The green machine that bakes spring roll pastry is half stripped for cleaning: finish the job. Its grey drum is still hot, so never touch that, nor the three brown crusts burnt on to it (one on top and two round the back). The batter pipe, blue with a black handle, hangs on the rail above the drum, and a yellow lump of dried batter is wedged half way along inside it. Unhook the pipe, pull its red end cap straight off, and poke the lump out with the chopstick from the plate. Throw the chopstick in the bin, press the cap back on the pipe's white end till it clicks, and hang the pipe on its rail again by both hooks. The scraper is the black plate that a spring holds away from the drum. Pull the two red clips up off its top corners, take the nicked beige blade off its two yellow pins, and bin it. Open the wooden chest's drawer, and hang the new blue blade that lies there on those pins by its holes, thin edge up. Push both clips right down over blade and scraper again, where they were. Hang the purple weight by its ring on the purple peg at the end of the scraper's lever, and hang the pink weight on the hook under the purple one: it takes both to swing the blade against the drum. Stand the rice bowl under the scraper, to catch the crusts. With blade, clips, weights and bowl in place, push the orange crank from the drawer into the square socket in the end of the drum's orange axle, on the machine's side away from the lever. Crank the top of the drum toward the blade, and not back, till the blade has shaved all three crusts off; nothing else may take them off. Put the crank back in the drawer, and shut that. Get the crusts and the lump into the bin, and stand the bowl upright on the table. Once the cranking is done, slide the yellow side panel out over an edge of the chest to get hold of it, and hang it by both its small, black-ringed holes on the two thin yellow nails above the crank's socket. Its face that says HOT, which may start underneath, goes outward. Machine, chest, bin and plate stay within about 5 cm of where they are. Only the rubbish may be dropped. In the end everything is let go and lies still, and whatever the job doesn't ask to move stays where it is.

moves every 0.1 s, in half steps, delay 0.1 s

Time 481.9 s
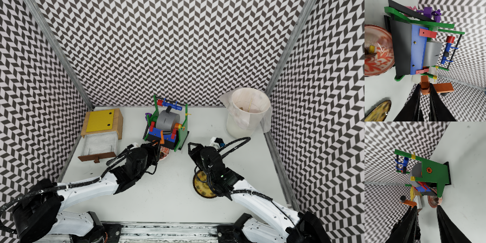C551 R501671350460540582546587480036 L465676360536530589497406533018

R476518504505486473500 L435540483466500501490
R477522502505486473500 L438542480463502502490
R477520502504484470500 L435550478461504503490
R470522505505482469500 L420548482457502501490
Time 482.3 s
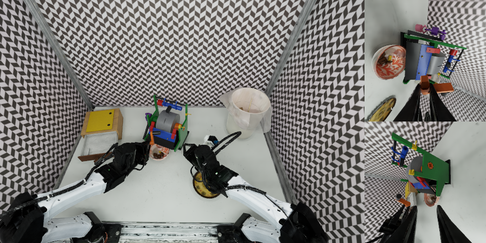C551 R497673351458544579557581485036 L453678359534541585496411545018

R478518504504486475500 L438534485466502501490
R479520503503486472500 L445528484467504499490
R476522504504484470500 L447522489465506498490
R470524505503482468500 L430514496463504497490
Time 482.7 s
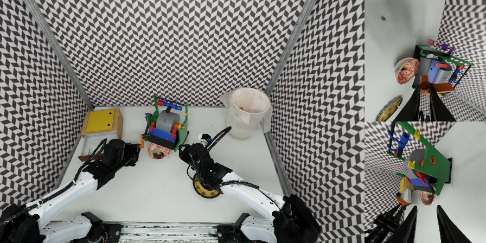C551 R492676351458549576567574490036 L440683359531556577495420559018

R479522503503486472500 L446508495472504497490
R479524501503486472500 L453514492470508498490
R479524503504486470500 L450522493465508498490
R472528506503484468500 L435524501459506497490
